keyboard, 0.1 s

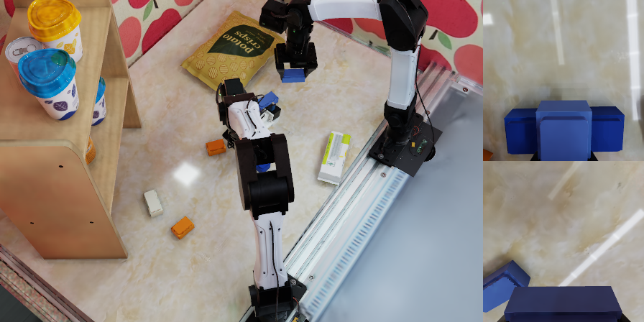R 149 1086 965, 0 100 -1, 100 0 6, 63. L 30 1119 730, 18 97 17, 71 -1 -70, 31. Camera 1170, 0 85 53, 100 -1 0

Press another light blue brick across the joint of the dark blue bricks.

R> x12 L> x12
